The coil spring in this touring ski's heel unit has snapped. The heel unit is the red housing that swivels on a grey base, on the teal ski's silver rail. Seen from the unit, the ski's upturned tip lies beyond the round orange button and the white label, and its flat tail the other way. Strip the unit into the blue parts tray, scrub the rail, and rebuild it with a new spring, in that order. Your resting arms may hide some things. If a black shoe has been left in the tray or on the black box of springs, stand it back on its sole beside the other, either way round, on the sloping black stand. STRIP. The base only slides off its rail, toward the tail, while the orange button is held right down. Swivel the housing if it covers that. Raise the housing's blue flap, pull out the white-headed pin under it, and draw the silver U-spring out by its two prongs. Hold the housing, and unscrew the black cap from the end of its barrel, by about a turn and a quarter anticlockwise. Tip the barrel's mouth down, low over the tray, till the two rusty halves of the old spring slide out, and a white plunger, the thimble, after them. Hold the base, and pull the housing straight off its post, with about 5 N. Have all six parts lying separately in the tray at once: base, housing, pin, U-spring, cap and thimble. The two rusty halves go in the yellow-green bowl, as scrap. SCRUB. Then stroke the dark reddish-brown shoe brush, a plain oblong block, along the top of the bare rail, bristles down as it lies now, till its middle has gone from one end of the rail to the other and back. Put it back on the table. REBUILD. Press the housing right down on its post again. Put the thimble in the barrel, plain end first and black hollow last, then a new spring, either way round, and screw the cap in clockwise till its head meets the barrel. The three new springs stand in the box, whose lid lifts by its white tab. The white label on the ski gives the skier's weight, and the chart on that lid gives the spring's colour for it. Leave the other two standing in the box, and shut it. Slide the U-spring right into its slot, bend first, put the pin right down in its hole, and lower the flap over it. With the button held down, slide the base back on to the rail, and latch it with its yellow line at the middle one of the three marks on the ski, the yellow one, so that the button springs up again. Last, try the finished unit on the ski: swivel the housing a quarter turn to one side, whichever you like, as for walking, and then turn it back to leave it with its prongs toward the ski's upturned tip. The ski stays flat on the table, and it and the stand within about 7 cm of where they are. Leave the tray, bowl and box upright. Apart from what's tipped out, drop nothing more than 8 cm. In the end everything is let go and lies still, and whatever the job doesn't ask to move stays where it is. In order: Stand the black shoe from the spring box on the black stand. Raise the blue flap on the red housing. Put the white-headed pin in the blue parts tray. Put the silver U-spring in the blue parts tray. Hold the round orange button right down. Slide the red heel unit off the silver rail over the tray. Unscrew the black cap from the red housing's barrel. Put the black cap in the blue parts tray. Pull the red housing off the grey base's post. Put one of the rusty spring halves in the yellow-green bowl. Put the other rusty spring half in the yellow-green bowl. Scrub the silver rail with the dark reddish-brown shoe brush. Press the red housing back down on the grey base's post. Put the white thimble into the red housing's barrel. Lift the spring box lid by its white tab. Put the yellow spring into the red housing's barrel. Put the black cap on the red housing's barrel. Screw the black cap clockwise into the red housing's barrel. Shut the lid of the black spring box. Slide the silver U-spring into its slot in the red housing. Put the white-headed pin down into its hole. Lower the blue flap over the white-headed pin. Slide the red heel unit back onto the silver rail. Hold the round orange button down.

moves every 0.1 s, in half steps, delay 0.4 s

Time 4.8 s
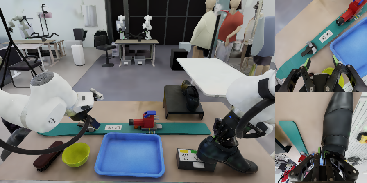C528 R581625365467594512503514401009e600510252 L447623392518588544584510447081e400508274

R500392504505488496492
R500390504510474492492
R495394518513468491492
R491396530512466493492
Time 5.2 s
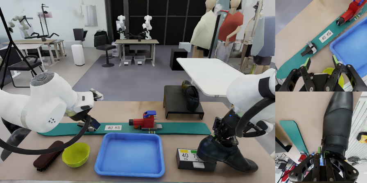C528 R581622365467593512503514401009e600510250 L447623392518588544584510447081e400508274

R484400544513466491492
R480406554511466490492
R473420571511466490492
R471428579511466490492
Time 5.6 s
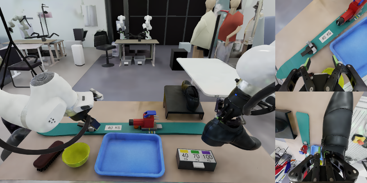C528 R580600368469594514523521405009e600513243 L447623392518588544584510447081e400508274

R467442588511466490492
R465452592511466490492
R462466599511466490492
R463476602512466489492
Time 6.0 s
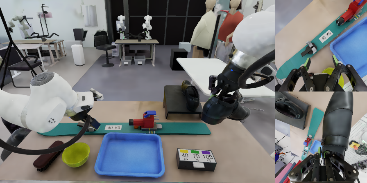C528 R575581380471595515548528417009e601510251 L447623392518588544584510447081e400508274

R460492603512464489492
R460500603512464489492
R463518602509466489492
R464528600509466489492
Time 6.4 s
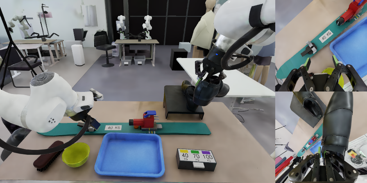C528 R567573400474595517569530434009e602507270 L447623392518588544584510447081e400508274

R466544594512466489492
R467552588512466489492
R474568574510466488492
R476578568509466489492
